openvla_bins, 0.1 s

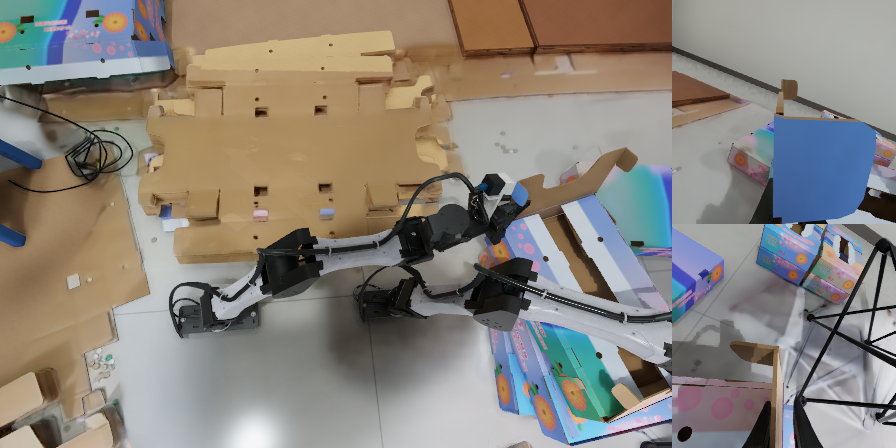R 664 229 624, 81 15 56, 32 69 -65, 14. L 373 -45 764, 92 -39 2, 32 71 -63, 13. Camera 1017, 3 -36 -93

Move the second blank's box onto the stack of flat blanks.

128 128 128 128 128 128 33 128 128 128 128 128 128 32
